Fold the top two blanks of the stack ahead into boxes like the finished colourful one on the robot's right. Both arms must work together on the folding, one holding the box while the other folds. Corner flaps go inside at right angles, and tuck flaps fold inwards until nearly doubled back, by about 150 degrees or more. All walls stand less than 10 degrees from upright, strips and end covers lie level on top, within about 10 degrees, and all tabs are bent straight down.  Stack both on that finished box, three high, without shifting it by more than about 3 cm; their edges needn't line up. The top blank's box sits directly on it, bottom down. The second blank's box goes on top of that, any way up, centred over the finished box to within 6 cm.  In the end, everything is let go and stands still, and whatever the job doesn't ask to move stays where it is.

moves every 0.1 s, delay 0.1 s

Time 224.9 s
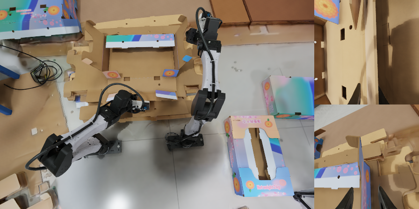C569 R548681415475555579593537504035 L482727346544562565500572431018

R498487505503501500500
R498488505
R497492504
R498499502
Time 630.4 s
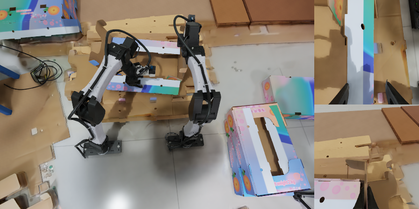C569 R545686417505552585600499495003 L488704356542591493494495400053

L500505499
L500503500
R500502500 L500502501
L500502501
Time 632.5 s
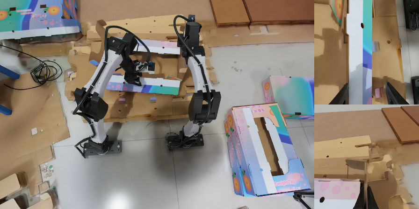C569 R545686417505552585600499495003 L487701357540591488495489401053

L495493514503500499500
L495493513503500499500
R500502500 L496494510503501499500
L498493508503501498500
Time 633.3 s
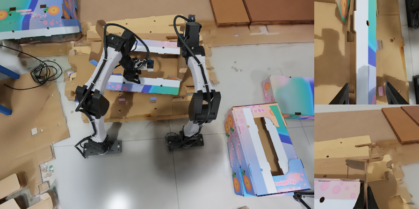C569 R545686417505552585600499495003 L485701360541591488494489401053

L498495504
L499497502
L500499501
hold
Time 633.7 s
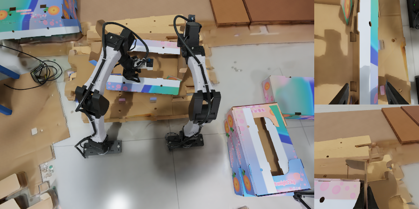C569 R545686417505552585600499495003 L485700361541591490494491401053

R500502500
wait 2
L503507499
L505513499
L507520496
L508521492
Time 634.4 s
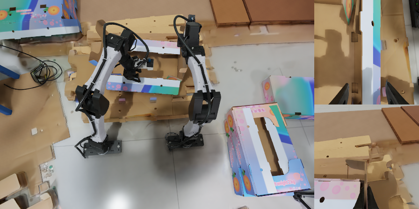C569 R545686417505552585600499495003 L486703362541590490494492401053

L508518490500499501500
L509515488
L508510488
L506506489
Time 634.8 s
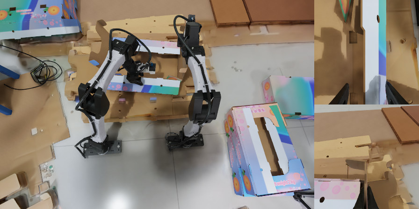C569 R545686417505552585600499495003 L488712362541591488494490401053

L505503490
L503499491
L501495491
L500493493503499500487
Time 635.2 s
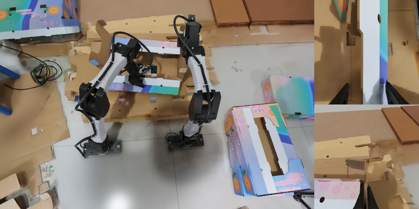C569 R545686417505552585600499495003 L490715361541591488494489401053

L500493494503499500487
L500493494503499501482
L500493495502499501488
L500491493503499501491
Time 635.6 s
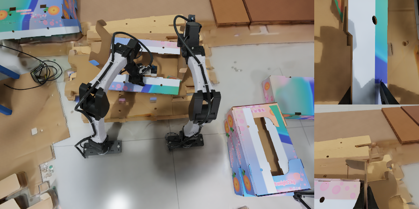C569 R545686417505552585600499495003 L490715361541591488495490401034

L500488493503500500495
L500486493504500500493
R500502500 L500485492504500500494
L500484492504500500493
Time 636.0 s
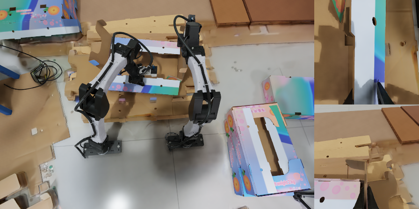C569 R545686417505552585600499495003 L490715360541590487495488401026

L500483492504500500495
R500502500 L501485494504500500500
L501486496505500500500
L501486497505500500500
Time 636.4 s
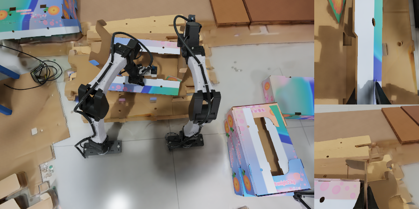C569 R545686417505552585600499495003 L490714359541590487495488401021

L501486496505500500500
L501487496505500500500
L501486496505500500500
R499502500 L501488496504500500500
R500502500 L500494498
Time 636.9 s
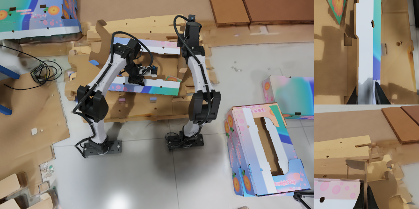C569 R545686417505552585600499494003 L490711358540591490495491401021

hold
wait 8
L500503499
L500505499
R500502500 L499507498
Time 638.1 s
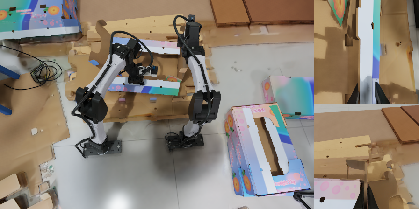C569 R545686417505552585600499494003 L490710358540591491495493400020

L499508497
L499507497
L499505497
L499501496
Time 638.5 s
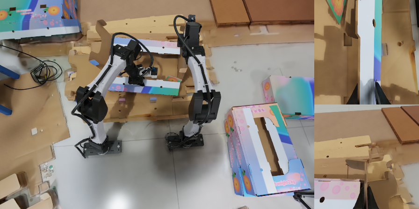C569 R545686417505552585600499494003 L490713358540591491495492400020

L499497496
L499495496
L499494496
L499493496500500499494
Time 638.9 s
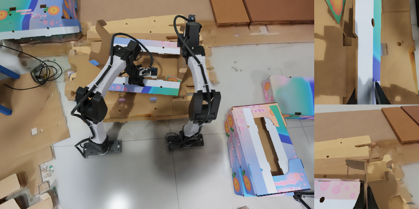C569 R545686417505552585600499494003 L490713358540591491495492400020

L500492497500500499494
L500493498
R499502500 L500494499
L500494500
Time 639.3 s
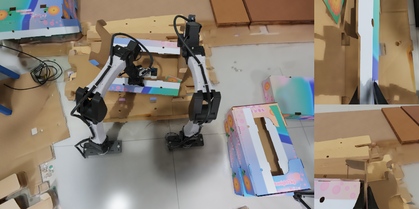C569 R545686417505552585600499494003 L490712357540591490495491400016

L500494500
L501494500
L501494501
L501494501
L501495501
R500502500 L500497500
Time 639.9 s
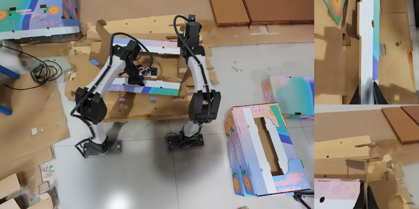C569 R545686417505552585600499494003 L490711357541591491495492400015

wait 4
R500502500
R499502500
hold
R500502500
L501500499
L500499498
L500498498500500500495
R499502500 L500497498500500500495
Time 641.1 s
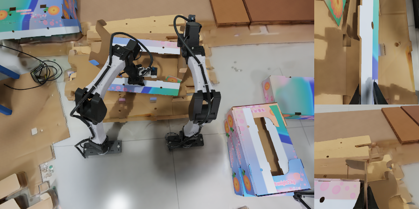C569 R545686417505552585600499494003 L490711357541591491495493400014

L500497498
L500498500
hold
L500498500
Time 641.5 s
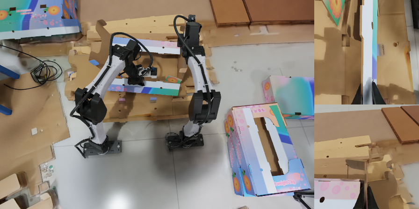C569 R545686417505552585600499494003 L490710356541591490495492400011

L500498500
hold
hold
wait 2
R499502500
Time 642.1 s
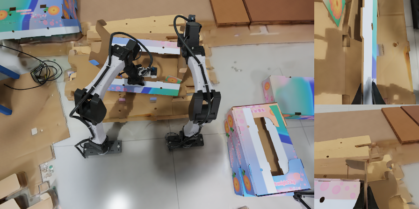C569 R545686417505552585600499494003 L490709356541591491495493400011

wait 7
L500501500500500500527
L500501500500500500527
L500501500500500500514
hold
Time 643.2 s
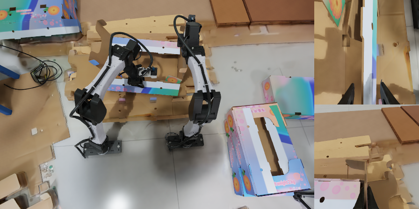C569 R545686417505552585600499494003 L490710356541591491495493400037

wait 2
L496488501502500500500
L494475503505500500500
L497461496506500499500
L500454486505501499500
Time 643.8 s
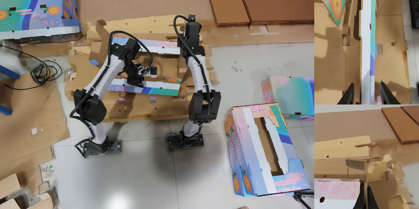C569 R545686417505552585600499494003 L489706356540591492495493400037

L507468474511501498486
L516486468517501497486
L515503466520499499487
L511514473520497501493
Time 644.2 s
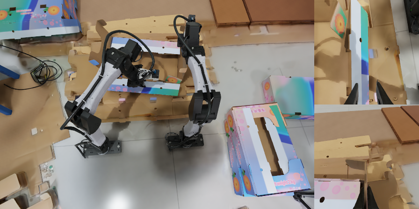C569 R545686417505552585600499494003 L493695347545589506491511401023

L508522482520495503491
L506525485521494504494
L505524487523494504493
L504522488524494503495
